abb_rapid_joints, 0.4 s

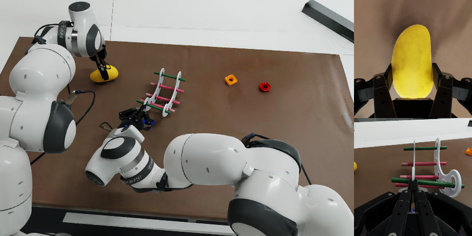R joints 51 42 17 -90 -90 102 128, 512 147 95, 91 -26 -31, -27 -96 1, 4. L joints -23 39 20 -83 -14 120 -113, 716 352 34, 0 0 -100, 91 42 0, 61. Camera 14 -5 929, 48 2 -87, 6 -100 1
T_ROB_R: MoveAbsJ [51.0,41.5,16.7,-89.9,-89.7,101.8,127.9], vmax, fine, tool0;
T_ROB_R: g_MoveTo 4.3;
T_ROB_L: MoveAbsJ [-23.3,39.3,19.9,-82.8,-14.3,119.5,-112.9], vmax, fine, tool0;
T_ROB_L: g_MoveTo 61.2;

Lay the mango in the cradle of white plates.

T_ROB_R: g_MoveTo 0.0;
T_ROB_L: MoveAbsJ [-23.6,37.1,19.8,-82.4,-13.2,117.0,-107.7], vmax, fine, tool0;
T_ROB_L: g_MoveTo 20.6;
